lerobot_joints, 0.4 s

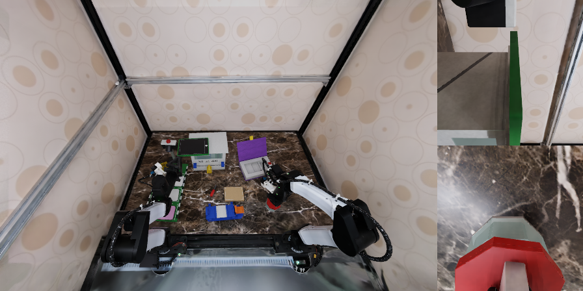R joints 22 77 45 -59 1 -10, 184 -235 61, 0 -2 -100, 54 -84 2, 16. L joints -1 73 12 60 12 -90, 349 260 192, 97 -24 0, 0 1 100, 46. Camera -130 60 887, 64 -1 -76, -1 -100 0
{"right_j1.pos": 22.1, "right_j2.pos": 76.7, "right_j3.pos": 45.1, "right_j4.pos": -58.9, "right_j5.pos": 1.4, "right_j6.pos": -10.4, "right_grip.pos": 17, "left_j1.pos": -0.9, "left_j2.pos": 72.6, "left_j3.pos": 11.7, "left_j4.pos": 60.4, "left_j5.pos": 12.3, "left_j6.pos": -90.1, "left_grip.pos": 48}

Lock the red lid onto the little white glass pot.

{"right_j1.pos": 21.4, "right_j2.pos": 76.3, "right_j3.pos": 46.2, "right_j4.pos": -59.3, "right_j5.pos": -0.1, "right_j6.pos": -16.4, "right_grip.pos": 17, "left_j1.pos": -0.9, "left_j2.pos": 72.6, "left_j3.pos": 11.7, "left_j4.pos": 60.4, "left_j5.pos": 12.3, "left_j6.pos": -90.1, "left_grip.pos": 47}
